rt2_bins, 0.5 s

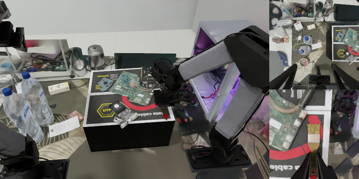R 260 -170 224, 34 1 -94, 2 -100 0, 18. L 273 360 526, 47 2 -88, 1 -100 -2, 92. Camera -266 8 820, 73 -7 -68, -9 -100 0

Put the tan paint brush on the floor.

0 128 129 149 129 128 128 221 128 128 128 128 128 128 0
